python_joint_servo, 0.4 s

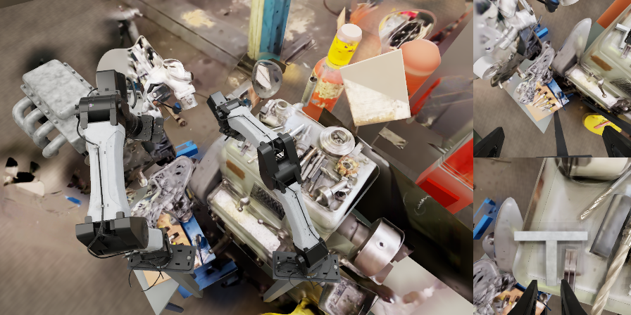R joints 35 137 121 -62 25 56, 460 5 84, 39 -23 -89, -41 -91 5, 24. L joints 13 78 97 -84 7 12, 277 273 313, 44 -2 -90, -2 -100 1, 95. Camera -177 -7 952, 52 2 -85, 6 -100 1
right.servo_j([0.607, 2.386, 2.107, -1.081, 0.430, 0.972])
right.gripper.move(0.024)
left.servo_j([0.221, 1.354, 1.696, -1.467, 0.116, 0.210])
left.gripper.move(0.095)

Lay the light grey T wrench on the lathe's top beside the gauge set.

right.servo_j([0.604, 2.353, 2.115, -1.097, 0.448, 0.979])
right.gripper.move(0.023)
